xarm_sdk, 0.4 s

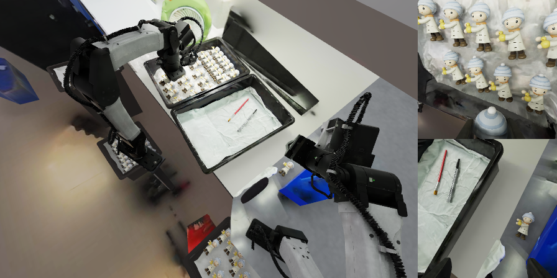R 237 -207 226, 51 30 -81, 10 -95 -29, 70. L 323 354 153, 17 29 -94, -33 -88 -33, 30. Camera -84 -90 721, 38 24 -90, 54 -84 0
right.set_servo_cartesian([236.8, -207.2, 226.1, -160.3, -30.9, -4.3])
right.set_gripper_position(636)
left.set_servo_cartesian([322.7, 353.6, 152.7, -160.6, -3.2, -21.8])
left.set_gripper_position(268)

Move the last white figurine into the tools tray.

right.set_servo_cartesian([236.8, -207.2, 226.1, -160.3, -30.9, -4.2])
right.set_gripper_position(634)
left.set_servo_cartesian([363.4, 414.8, 154.8, -159.9, -5.2, -17.6])
left.set_gripper_position(132)
